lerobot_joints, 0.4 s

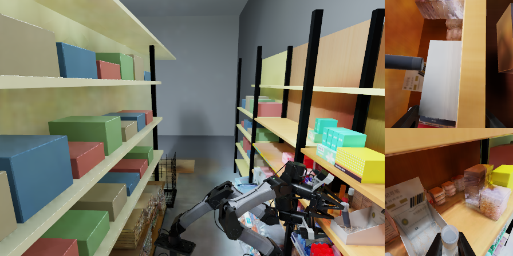R joints -54 38 61 -31 56 16, -2 -458 136, -35 -93 -9, -92 36 -15, 20. L joints -79 137 110 38 27 84, 47 -452 9, -30 -94 15, -6 -14 -99, 71. Camera -841 -213 574, 91 37 -21, 38 -93 0
{"right_j1.pos": -54.1, "right_j2.pos": 37.8, "right_j3.pos": 60.7, "right_j4.pos": -31.4, "right_j5.pos": 56.3, "right_j6.pos": 16.3, "right_grip.pos": 22, "left_j1.pos": -79.4, "left_j2.pos": 136.8, "left_j3.pos": 110.1, "left_j4.pos": 37.7, "left_j5.pos": 27.4, "left_j6.pos": 83.9, "left_grip.pos": 77}

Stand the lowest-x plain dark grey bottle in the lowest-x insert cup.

{"right_j1.pos": -59.8, "right_j2.pos": 36.4, "right_j3.pos": 56.9, "right_j4.pos": -27.7, "right_j5.pos": 50.4, "right_j6.pos": 12.5, "right_grip.pos": 0, "left_j1.pos": -79.4, "left_j2.pos": 136.8, "left_j3.pos": 110.1, "left_j4.pos": 37.7, "left_j5.pos": 27.4, "left_j6.pos": 83.9, "left_grip.pos": 72}
